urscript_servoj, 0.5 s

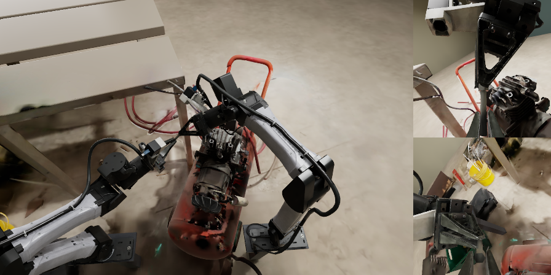R joints 30 95 99 -55 -52 2, 272 3 777, -7 88 -47, 72 -28 -63, 12. L joints -43 59 32 28 7 19, 254 41 750, 64 -77 3, -72 -61 -33, 7. Camera -150 -43 1363, 56 -4 -83, -6 -100 0
servoj([0.5276, 1.6554, 1.7203, -0.9612, -0.9116, 0.0269]) # right
rq_move(222) # right
servoj([-0.7590, 1.0218, 0.5537, 0.4918, 0.1261, 0.3339]) # left
rq_move(236) # left

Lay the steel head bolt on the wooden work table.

rq_move(186) # right
rq_move(255) # left
